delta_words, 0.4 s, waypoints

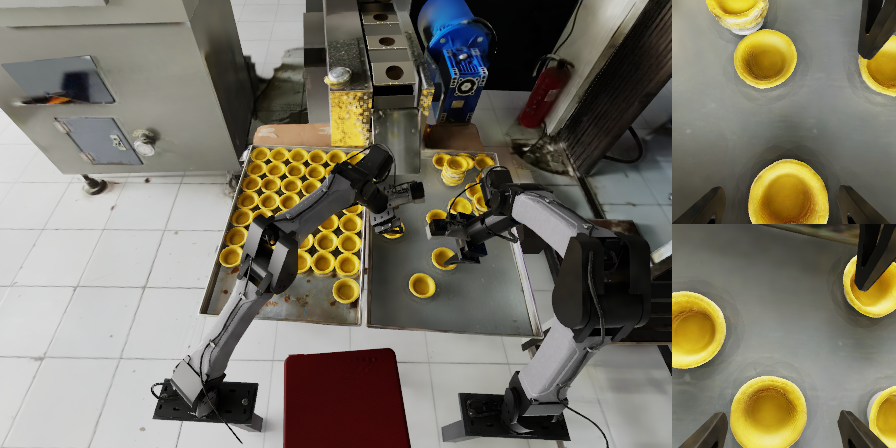R 263 751 446, -50 86 7, -5 -12 99, 76. L 153 754 540, 61 79 7, 5 5 -100, 75. Camera 814, -1 82 57, 100 1 0

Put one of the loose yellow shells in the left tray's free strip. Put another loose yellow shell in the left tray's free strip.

R right 0 tipaway 0 open 1 L left 1 down 4 near 1 tipaway 0 open 1
